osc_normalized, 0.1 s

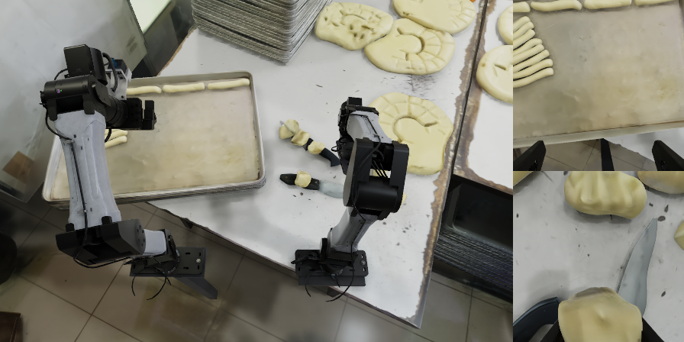R 277 -309 65, -6 -23 -97, -99 -10 9, 49. L 274 274 316, 47 0 -88, 1 -100 1, 94. Camera -174 -36 925, 46 2 -89, 1 -100 -1

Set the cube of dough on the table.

[0.021, -0.049, -0.057, -0.023, 0.013, -0.002, 0.02, 0.000, 0.000, 0.000, 0.000, 0.000, 0.000, -1.00]
